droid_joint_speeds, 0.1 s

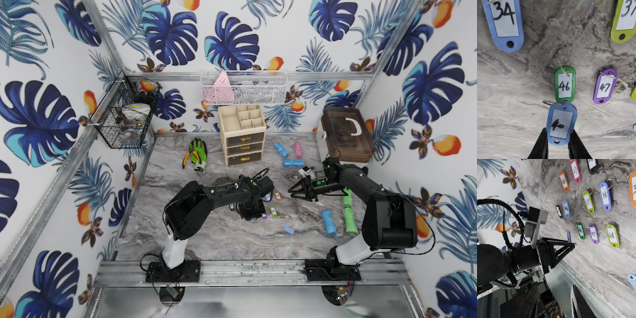R joints -2 90 58 -58 -61 8, 262 -166 161, 1 87 -49, -16 -48 -86, 33. L joints -54 112 77 -50 7 -65, 205 -9 45, -6 -13 -99, 19 -97 12, 21. Camera -131 62 892, 62 -1 -79, -1 -100 0

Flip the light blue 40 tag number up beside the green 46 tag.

[0.03, 0.01, 0.01, 0.01, 0.02, 0.02, 0.66, 0.01, 0.07, -0.15, 0.27, 0.03, 0.01, 0.90]
